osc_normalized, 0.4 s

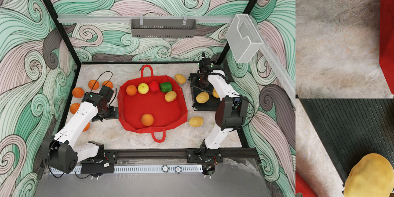R 376 -314 149, 24 -14 -96, -46 -89 1, 88. L 190 255 138, 16 4 -99, 13 -99 -2, 96. Camera -200 33 949, 54 -1 -84, -1 -100 1

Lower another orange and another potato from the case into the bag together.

[-0.023, -0.573, -0.018, 0.058, 0.002, 0.261, -0.84, -0.064, 0.657, -0.088, 0.002, 0.023, -0.068, -1.00]
